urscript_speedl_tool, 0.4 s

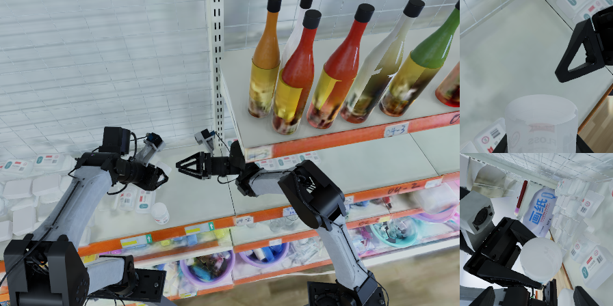R -132 727 429, -100 -4 -8, -7 94 34, 72. L -198 740 406, 42 84 35, 83 -19 -53, 48. Camera 885, 2 83 55, 100 -2 0

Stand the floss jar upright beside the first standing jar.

speedl(in_tool([0.000, 0.000, 0.000, 0.00, 0.00, 0.00]), a=5) # right
rq_move(60) # right
speedl(in_tool([0.001, 0.000, 0.001, 0.00, 0.00, 0.01]), a=5) # left
rq_move(239) # left
